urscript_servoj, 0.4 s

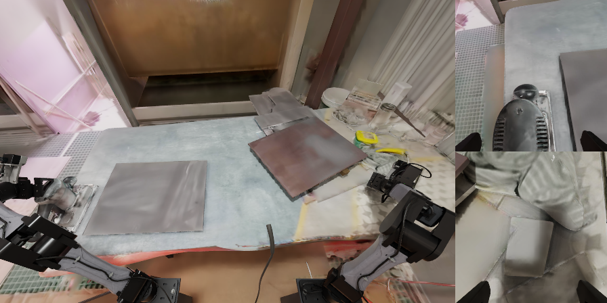R joints -42 110 73 -5 0 -7, 385 -666 87, 54 -48 -69, -62 -78 7, 77. L joints 67 124 134 -68 44 56, 307 736 262, 78 7 -62, 0 -99 -12, 88. Camera -54 19 825, 66 2 -75, 1 -100 -2
servoj([-0.7334, 1.9239, 1.2682, -0.0959, 0.0044, -0.1150]) # right
rq_move(41) # right
servoj([1.1634, 2.1635, 2.3417, -1.1796, 0.7690, 0.9843]) # left
rq_move(10) # left

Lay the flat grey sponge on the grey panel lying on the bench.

servoj([-0.7322, 1.9291, 1.2719, -0.1211, 0.0082, -0.1166]) # right
rq_move(40) # right
servoj([1.1992, 2.3621, 2.5719, -1.3125, 0.8096, 1.0254]) # left
rq_move(9) # left
